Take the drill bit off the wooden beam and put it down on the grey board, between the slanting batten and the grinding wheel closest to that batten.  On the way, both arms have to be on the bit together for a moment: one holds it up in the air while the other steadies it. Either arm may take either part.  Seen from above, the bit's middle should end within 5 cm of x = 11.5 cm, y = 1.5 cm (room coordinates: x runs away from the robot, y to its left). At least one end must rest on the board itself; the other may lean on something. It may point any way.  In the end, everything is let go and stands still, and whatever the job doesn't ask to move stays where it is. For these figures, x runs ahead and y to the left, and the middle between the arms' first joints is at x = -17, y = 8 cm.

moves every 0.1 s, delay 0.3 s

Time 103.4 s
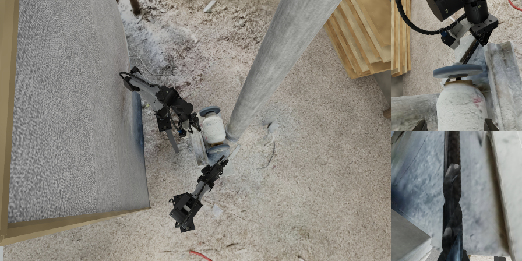C574 R528870296516586548566527429011 L503801335552565444418556490046

R506499500 L490514502503503506500
R506499500 L490514502503503506500
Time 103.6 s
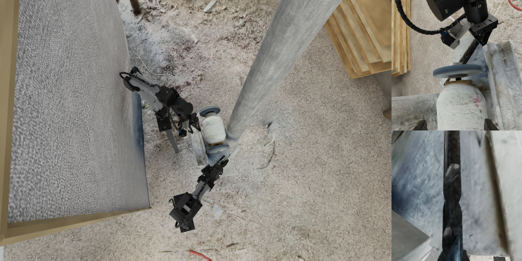C574 R528870296516586548566527429011 L503801335552565444418556490046

R507500502499501498490 L490514502503503506500
R509502504499500498490 L490514502503503506500
R510503506499499498490 L491514503503503506500
R511503506500498497490 L491514503503503506500
R511502507500498497490 L491513502503503506500
R510502508501498497490 L491513502503503506500
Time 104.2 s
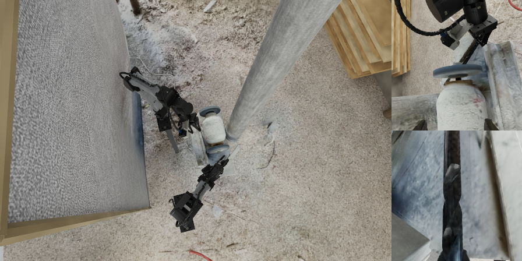C574 R529871296516587547566526429011 L503801335551565444418556490046

R509502507501498497490 L491513502503503506500
R508503505 L492512502503503505500
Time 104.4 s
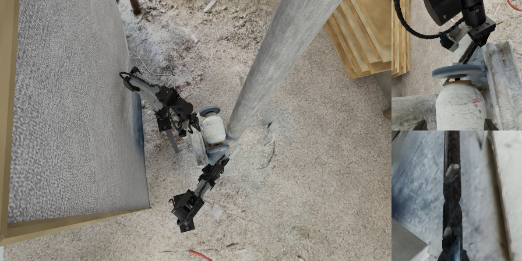C574 R529871297516587547567526430011 L503802335551565444418556490046

R507504503 L492512502503502505500
R506505502 L492512502503502505500
